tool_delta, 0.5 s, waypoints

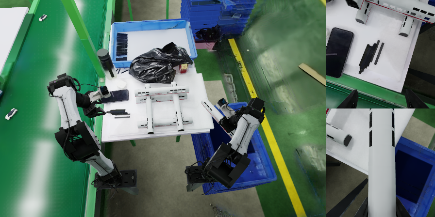R 296 860 385, -25 89 39, 84 0 54, 34. L -299 801 432, 45 88 18, 41 -3 -91, 65. Camera 990, 0 88 47, 100 0 0

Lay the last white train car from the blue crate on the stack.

R593396510537504436489 L502498497501500500501
